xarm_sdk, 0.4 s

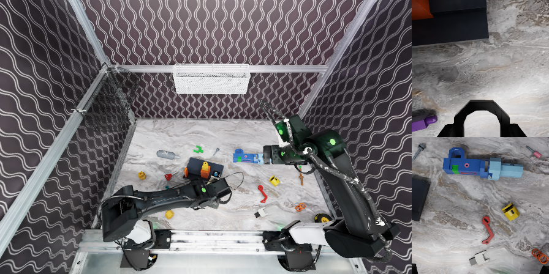R 238 -220 329, 42 -1 -91, 0 -100 1, 93. L 164 29 93, 33 -14 -93, -34 -94 2, 42. Camera -104 45 890, 62 1 -79, 1 -100 0
right.set_servo_cartesian([237.7, -220.0, 329.4, 179.6, -24.8, 0.2])
right.set_gripper_position(850)
left.set_servo_cartesian([164.2, 29.1, 93.2, 178.7, -20.9, -19.2])
left.set_gripper_position(380)

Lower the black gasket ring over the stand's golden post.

right.set_servo_cartesian([237.6, -220.0, 329.3, 179.5, -24.6, 0.2])
left.set_servo_cartesian([233.3, 48.5, 172.3, 180.3, -20.1, -18.3])
left.set_gripper_position(0)
